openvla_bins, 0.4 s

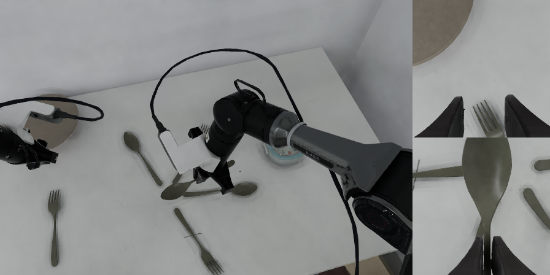R -10 81 734, -29 57 77, -47 -79 40, 5. L -345 39 728, 9 23 97, 97 22 -14, 27. Camera 770, 0 -53 -85

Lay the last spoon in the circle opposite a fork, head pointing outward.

102 150 118 132 103 100 0 128 129 128 127 128 128 79
